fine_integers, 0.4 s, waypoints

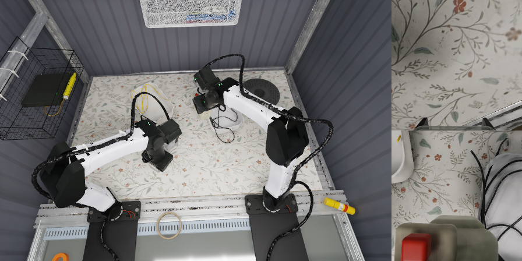R 389 -58 156, 44 22 -87, 39 -92 -3, 54. L 155 124 87, -2 3 -100, -59 -81 -1, 47. Camera -158 -11 871, 51 -1 -86, -5 -100 -1
38916,-5814,15615,-28596,-5739,-7465,5422,15508,12381,8695,-29636,9734,484,4739

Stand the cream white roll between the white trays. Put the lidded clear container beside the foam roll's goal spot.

43617,-1330,12906,-28712,-6339,-7317,1319,21735,16513,8034,-29709,10238,68,140
